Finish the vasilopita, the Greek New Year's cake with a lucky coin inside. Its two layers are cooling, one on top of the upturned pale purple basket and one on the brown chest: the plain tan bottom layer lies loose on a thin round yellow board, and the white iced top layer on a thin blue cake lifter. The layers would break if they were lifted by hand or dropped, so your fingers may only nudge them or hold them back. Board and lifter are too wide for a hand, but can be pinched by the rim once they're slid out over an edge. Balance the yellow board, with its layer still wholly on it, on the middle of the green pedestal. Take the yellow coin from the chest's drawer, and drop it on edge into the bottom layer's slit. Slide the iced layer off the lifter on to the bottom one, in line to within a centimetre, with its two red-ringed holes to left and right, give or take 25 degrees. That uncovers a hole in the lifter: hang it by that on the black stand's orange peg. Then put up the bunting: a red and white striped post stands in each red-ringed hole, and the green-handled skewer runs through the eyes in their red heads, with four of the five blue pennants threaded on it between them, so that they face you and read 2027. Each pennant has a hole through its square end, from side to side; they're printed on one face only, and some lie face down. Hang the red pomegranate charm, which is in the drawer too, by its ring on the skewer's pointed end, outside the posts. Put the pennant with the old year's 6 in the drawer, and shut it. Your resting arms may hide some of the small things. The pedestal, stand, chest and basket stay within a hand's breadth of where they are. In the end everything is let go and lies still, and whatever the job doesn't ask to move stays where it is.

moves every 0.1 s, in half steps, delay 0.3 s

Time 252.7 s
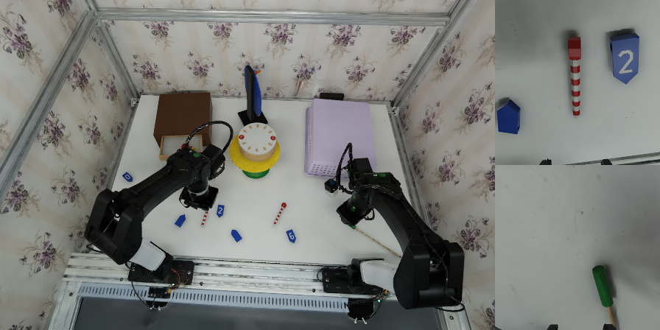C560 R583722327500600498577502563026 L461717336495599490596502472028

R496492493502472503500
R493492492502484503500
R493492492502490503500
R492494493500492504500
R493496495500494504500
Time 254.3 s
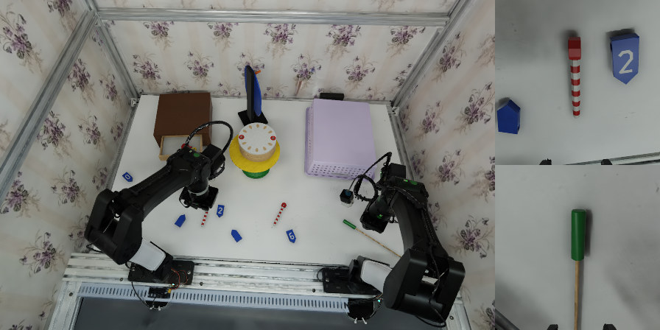C560 R594721323499600498559502581026 L461717336495599490596502472028

R486558536508506498500
R490550531508504498500
R493544525508504498500
R494542517503502498500
R495528512
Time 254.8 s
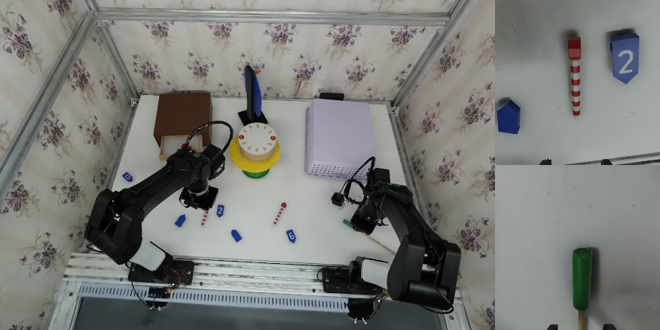C560 R590733325499600497560503580026 L461717336495599490596502472028

R498516508502502499500
R499506510
R499504510
R498504508
R500504507
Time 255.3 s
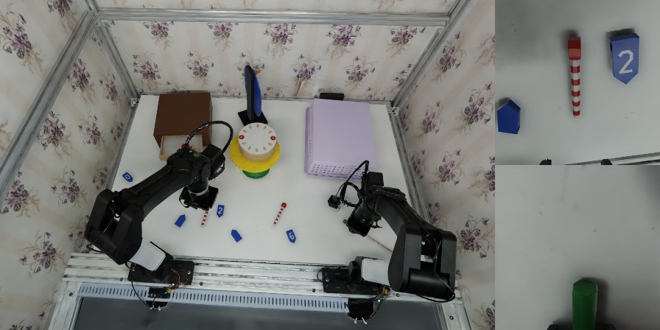C560 R589738325499600497560503580026 L461717336495599490596502472028

R500504507
R500504507
R500504504
R499502503
hold
hold
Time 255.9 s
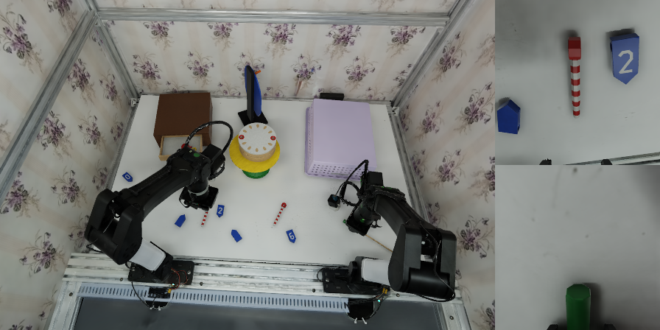C560 R589738327499600498561502579026 L461717336495599490596502472028

R500500500500500500494
R500500500500500500494
R500500500500500500488
R501500502500500500489
R503500501500500500491
R503500501499500498493
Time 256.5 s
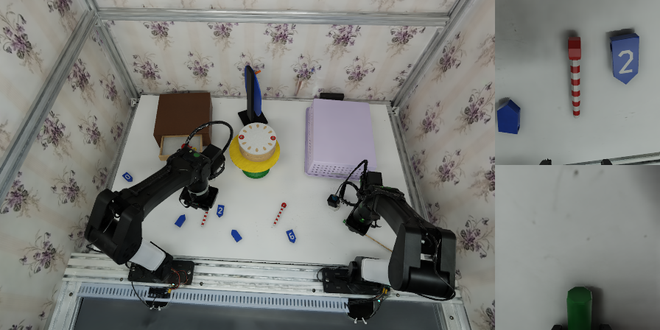C560 R589738326499600498561502579017 L461717336495599490596502472028

R503500501499500498495
R503500501499500498495
R503500501499500498504
hold
hold
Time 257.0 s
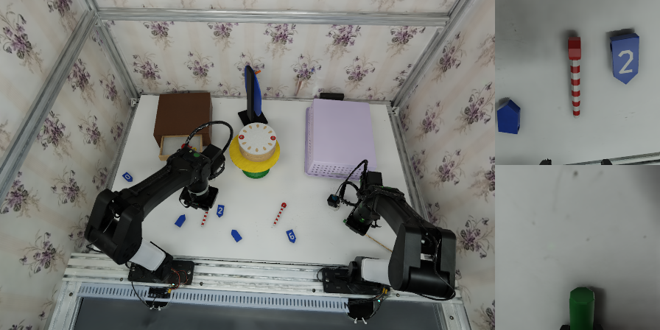C560 R589738326499600498561502579011 L461717336495599490596502472028

hold
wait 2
R498468485494500501500
R495434471488500502500
R496416481492498502500
R498412492500496500500
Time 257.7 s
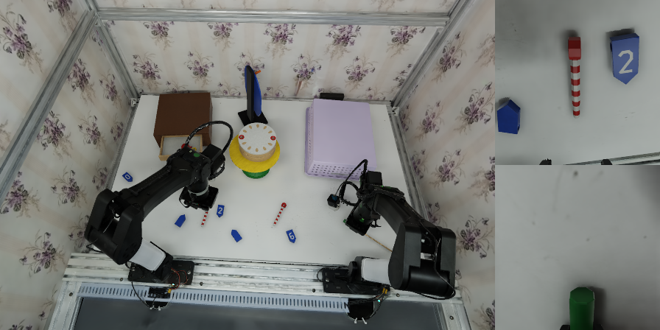C560 R589738326499600497561503579011 L461717336495599490596502472028

R498436501501484502500
R497456506501472502500
R496472533501440502500
R497482555501412502500
R494490575498392501500
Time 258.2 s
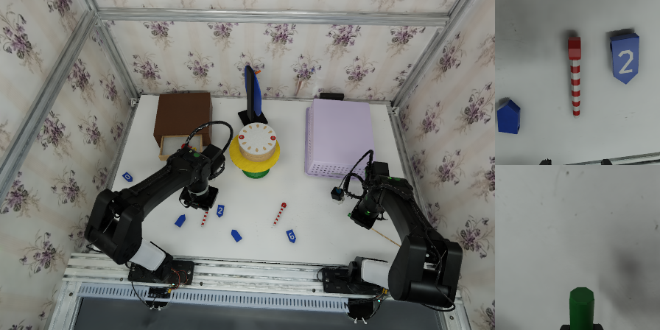C560 R590726328500600498559501580011 L461717336495599490596502472028

R496490585501382502500
R496488585504390502500
R497488580504402502500
R497490564504428502500
R497492550505448501500
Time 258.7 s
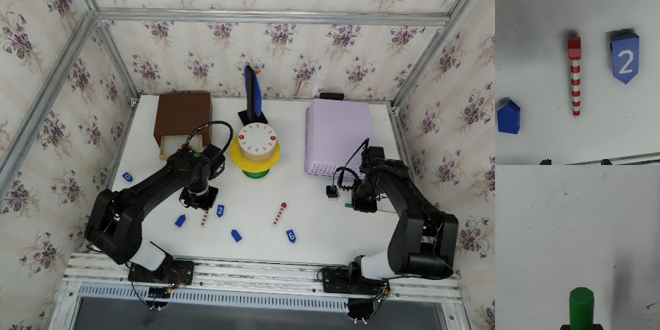C560 R589725341501600496512504599011 L461717336495599490596502472028

R497508534507468500500
R497524527508480502500
R497546518505488501500
R496564505503494501500
R495562491499494503500
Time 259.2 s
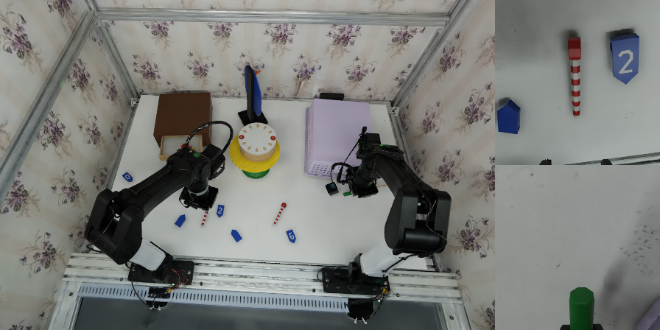C560 R589726354502600500477501597011 L461717336495599490596502472028

R494552490497496502500
R496526493
R495512491498496504500
R496502489
R496498489497496502500
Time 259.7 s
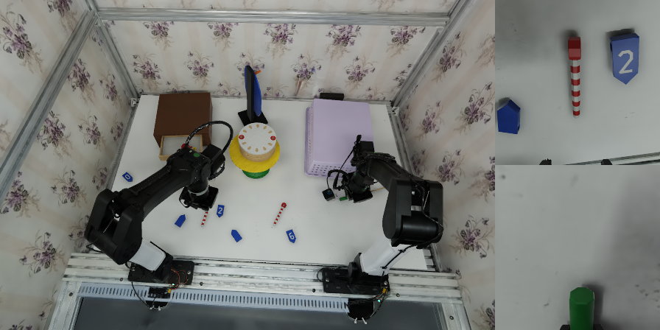C560 R589737354502600499475502597011 L461717336495599490596502472028

R496498489497496502500
R496498489497496502500
R496498489497496502500
R496498489497496502500
R496498489497496502500
R496498489
R497498490
R497498490
